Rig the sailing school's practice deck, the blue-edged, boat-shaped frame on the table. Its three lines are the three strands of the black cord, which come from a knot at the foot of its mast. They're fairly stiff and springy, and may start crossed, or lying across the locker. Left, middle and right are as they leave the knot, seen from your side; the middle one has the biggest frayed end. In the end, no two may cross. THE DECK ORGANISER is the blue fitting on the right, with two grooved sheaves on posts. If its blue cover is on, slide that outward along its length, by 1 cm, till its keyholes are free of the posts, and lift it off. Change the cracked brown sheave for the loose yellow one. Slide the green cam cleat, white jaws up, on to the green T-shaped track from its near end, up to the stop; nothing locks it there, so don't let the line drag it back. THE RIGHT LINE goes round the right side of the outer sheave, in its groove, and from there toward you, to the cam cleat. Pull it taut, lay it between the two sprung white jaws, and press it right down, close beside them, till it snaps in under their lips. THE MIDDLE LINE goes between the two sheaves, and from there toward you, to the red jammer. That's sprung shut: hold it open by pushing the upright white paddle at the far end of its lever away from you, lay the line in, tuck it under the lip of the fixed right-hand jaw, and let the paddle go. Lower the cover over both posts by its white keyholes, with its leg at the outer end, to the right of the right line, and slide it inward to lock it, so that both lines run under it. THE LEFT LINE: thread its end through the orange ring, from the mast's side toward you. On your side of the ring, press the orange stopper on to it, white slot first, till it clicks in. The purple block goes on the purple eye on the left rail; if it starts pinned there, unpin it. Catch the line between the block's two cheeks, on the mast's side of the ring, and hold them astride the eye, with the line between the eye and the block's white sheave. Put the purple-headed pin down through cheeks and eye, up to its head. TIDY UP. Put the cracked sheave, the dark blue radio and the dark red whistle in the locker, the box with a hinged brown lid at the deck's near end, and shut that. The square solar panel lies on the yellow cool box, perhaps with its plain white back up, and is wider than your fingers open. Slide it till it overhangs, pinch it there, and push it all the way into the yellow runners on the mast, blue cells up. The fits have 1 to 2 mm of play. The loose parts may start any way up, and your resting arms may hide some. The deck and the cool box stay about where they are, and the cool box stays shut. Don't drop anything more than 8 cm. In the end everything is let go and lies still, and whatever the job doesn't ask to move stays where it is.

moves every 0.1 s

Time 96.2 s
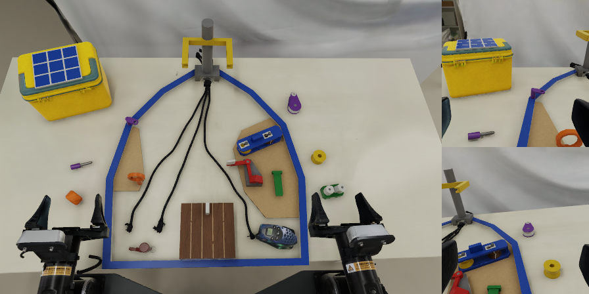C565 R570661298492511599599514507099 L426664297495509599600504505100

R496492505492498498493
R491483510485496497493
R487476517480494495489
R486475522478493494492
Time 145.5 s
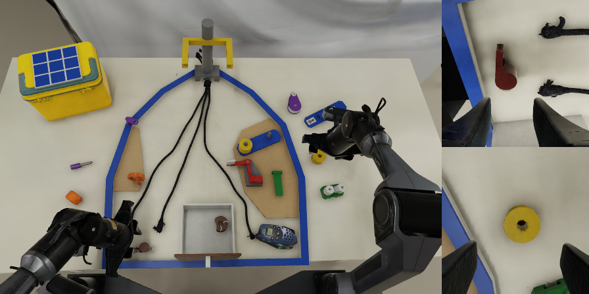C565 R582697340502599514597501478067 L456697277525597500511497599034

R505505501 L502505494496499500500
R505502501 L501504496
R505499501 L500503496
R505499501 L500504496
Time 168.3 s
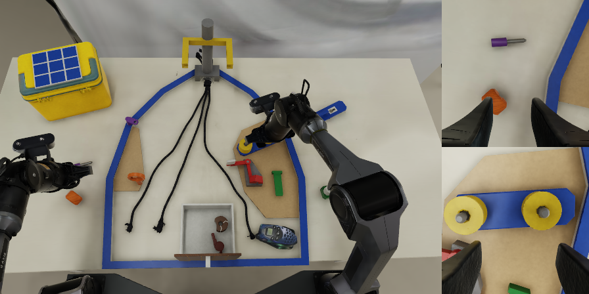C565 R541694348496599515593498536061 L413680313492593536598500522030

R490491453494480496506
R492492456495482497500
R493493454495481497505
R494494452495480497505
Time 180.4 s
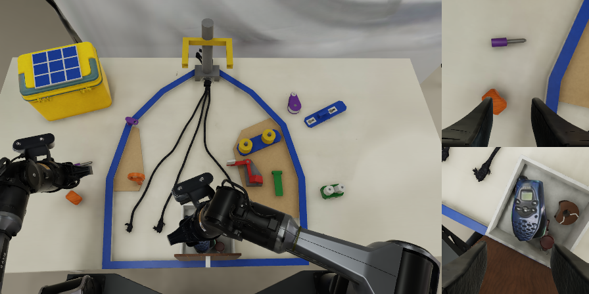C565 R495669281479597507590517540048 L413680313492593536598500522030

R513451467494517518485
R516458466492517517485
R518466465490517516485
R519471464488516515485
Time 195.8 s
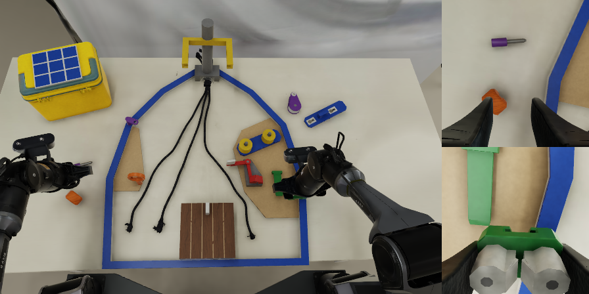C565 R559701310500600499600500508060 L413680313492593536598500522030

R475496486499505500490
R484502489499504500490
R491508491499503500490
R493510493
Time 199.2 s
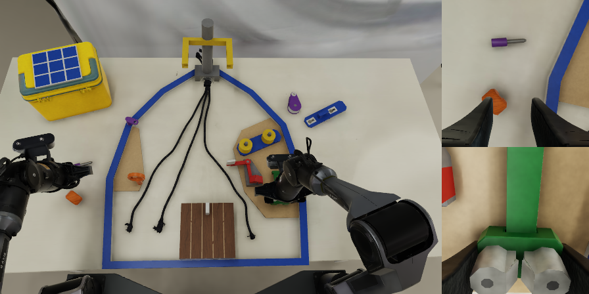C565 R550711309501600497600499502060 L413680313492593536598500522030

R500499504
R500499502
hold
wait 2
R500499509
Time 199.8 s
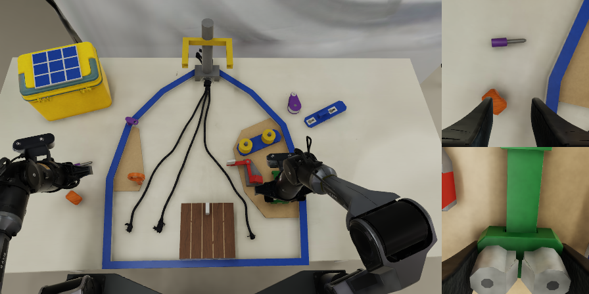C565 R550711310501600497600499503060 L413680313492593536598500522030

R500499517
R500499523
R500500523
R500500516
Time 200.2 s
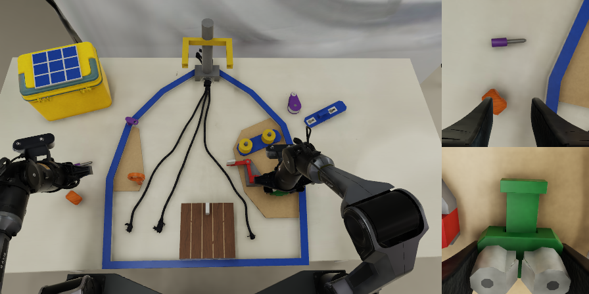C565 R550711316501600497600499503060 L413680313492593536598500522030

R500500513
R500500512
R500500512
R500500510
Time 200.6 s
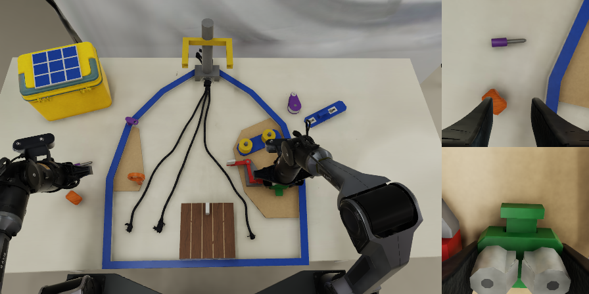C565 R550711321501600497600499503060 L413680313492593536598500522030

R500500509
R500500509
R500500509
R500501507
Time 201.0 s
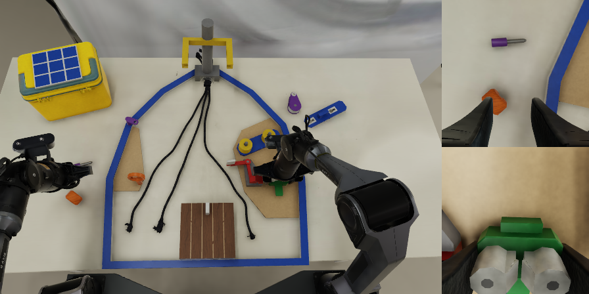C565 R550711324501600496600499503060 L413680313492593536598500522030

R500501506
R500501506
R500501506
R500501505
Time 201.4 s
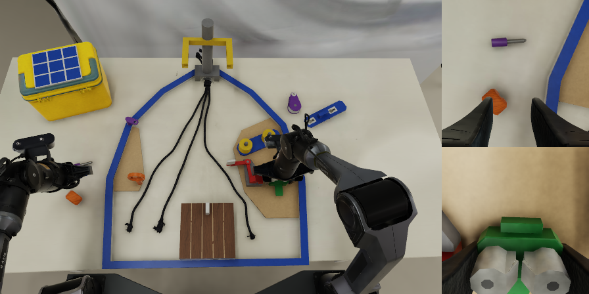C565 R550711324501600495600499503060 L413680313492593536598500522030

R500500506
R500501505
R500500505
R500500505
R500500505
R499500505
R499500505
R499500505
R499500505
R499500505502500500514
R499500505501500500508
hold
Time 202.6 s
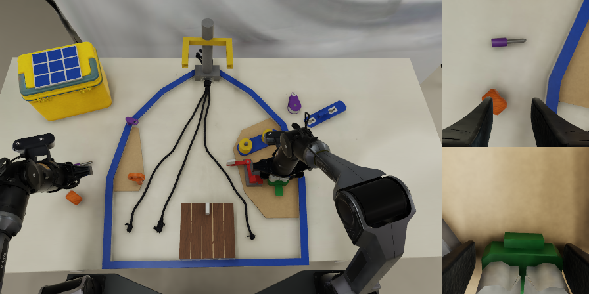C565 R549711327500600499600500503069 L413680313492593536598500522030

R502500493
R502501491497500499500
R502501491497500499500
R502501492
R502500493
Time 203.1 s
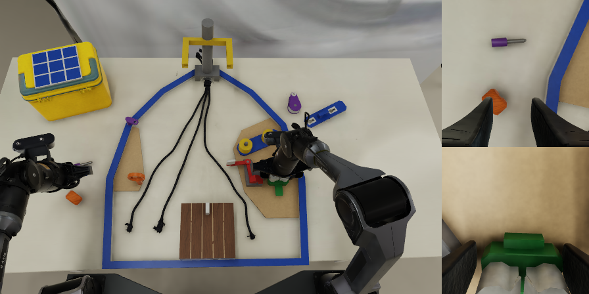C565 R549711327500600498600500503068 L413680313492593536598500522030

R501500495
R500499497
hold
hold
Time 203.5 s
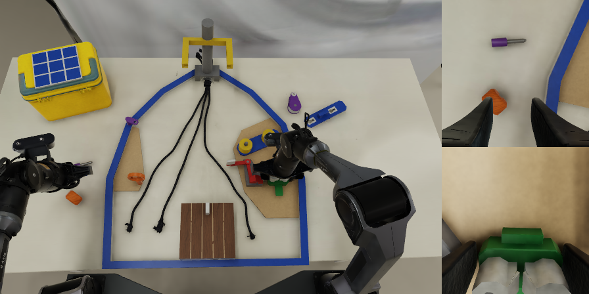C565 R550711326501600496600500503068 L413680313492593536598500522030

hold
hold
R499479503502499500500
R498459505503499501500
R496444504504499501495
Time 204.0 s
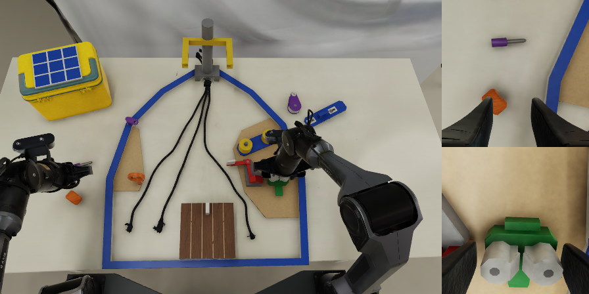C565 R549704326500600498600500503067 L413680313492593536598500522030

R495438503505500501495
R486453492503499501495
R476468483502498501495
R474481482501498500495
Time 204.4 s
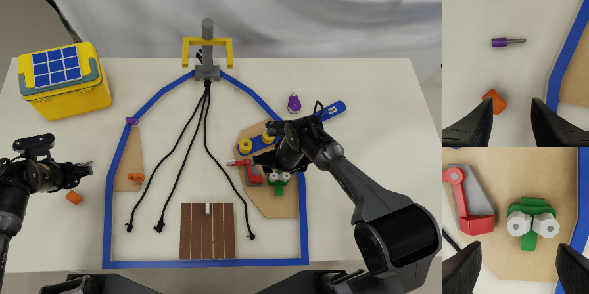C565 R544689323499600501600501505059 L413680313492593536598500522030

R472494480501499500495
R472504477500499500495
R473510477499499500495
R474514476499499500495
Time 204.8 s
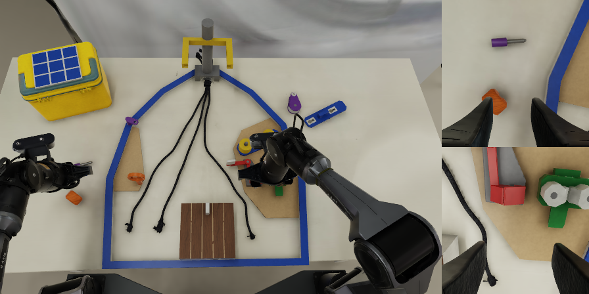C565 R536690313501600498600499508052 L413680313492593536598500522030

R474515477501499501500
R476514479501499501500
R481510487
R486510491
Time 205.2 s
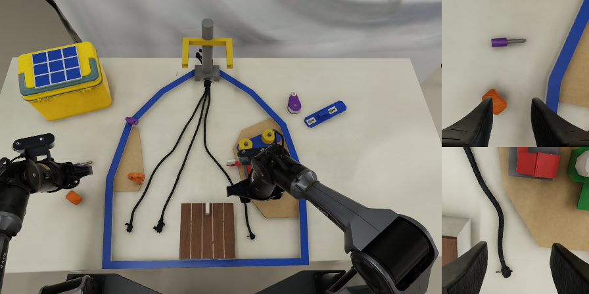C565 R530694305502600497599498510050 L413680313492593536598500522030

R488511493
R489512493501500502500
R490511495
R491510496
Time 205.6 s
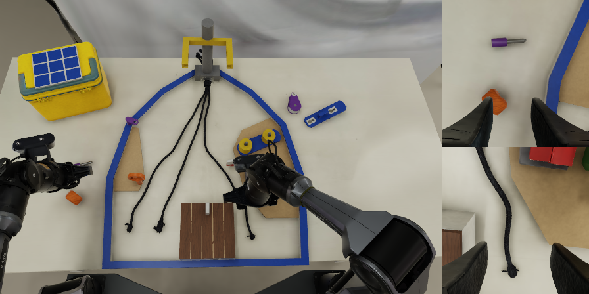C565 R528697302502600498599498511050 L413680313492593536598500522030

R492510497
R492509497
R493509497
R493510497
